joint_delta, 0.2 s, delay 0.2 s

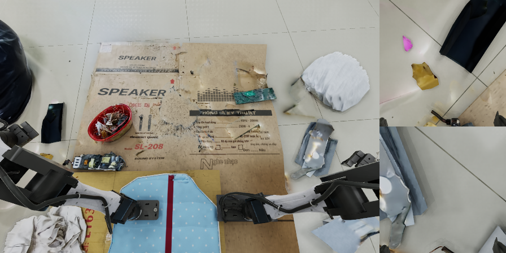R joints -74 113 94 -66 -5 -26, 124 -598 129, 11 -7 -99, -73 -68 -4, 89. L joints 62 109 94 -53 8 16, 226 612 176, 29 29 -91, 71 -70 0, 92. Camera -1 -2 834, 40 1 -92, 0 -100 -1

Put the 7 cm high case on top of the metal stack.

R272473454527402466501 L500500500500500500499
